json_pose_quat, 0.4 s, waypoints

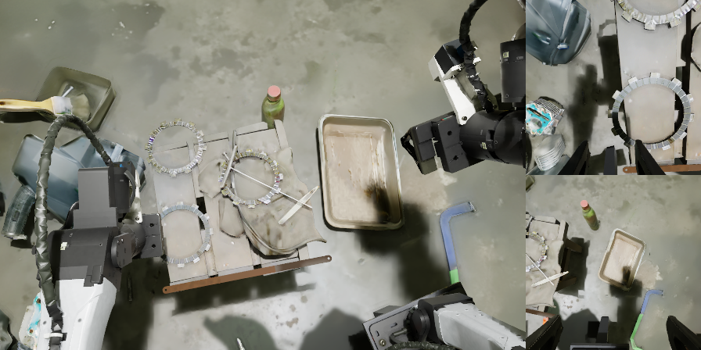R 275 -303 558, 45 0 -89, 1 -100 0, 93. L 330 156 394, 24 -5 -97, -27 -96 -1, 42. Camera 160 10 1094, 26 -11 -96, -37 -93 1
{"right": {"position": [0.275, -0.303, 0.558], "rotation": [0.002, 0.972, 0.003, 0.233], "gripper": 0.093}, "left": {"position": [0.330, 0.156, 0.394], "rotation": [0.011, 0.983, -0.135, 0.124], "gripper": 0.042}}

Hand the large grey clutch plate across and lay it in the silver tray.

{"left": {"position": [0.328, 0.154, 0.371], "rotation": [0.006, 0.984, -0.136, 0.116]}}
